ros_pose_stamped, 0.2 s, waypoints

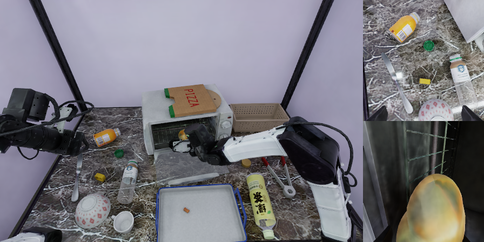R 414 -29 91, 87 16 -47, 46 7 88, 62. L 251 357 236, 56 -13 -82, -20 -98 1, 79. Camera -159 22 684, 75 0 -66, -2 -100 -2
right_pose: {position: {x: 0.4139, y: -0.0295, z: 0.0913}, orientation: {x: 0.552, y: 0.654, z: 0.398, w: 0.329}}
right_gripper: {position: 0.0615}
left_pose: {position: {x: 0.2505, y: 0.3569, z: 0.2359}, orientation: {x: 0.949, y: -0.095, z: 0.297, w: 0.037}}
left_gripper: {position: 0.0791}

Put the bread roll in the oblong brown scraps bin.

right_pose: {position: {x: 0.4087, y: -0.0313, z: 0.0933}, orientation: {x: 0.553, y: 0.654, z: 0.393, w: 0.334}}
right_gripper: {position: 0.0607}
left_pose: {position: {x: 0.2505, y: 0.3569, z: 0.2360}, orientation: {x: 0.949, y: -0.095, z: 0.297, w: 0.037}}
left_gripper: {position: 0.0795}
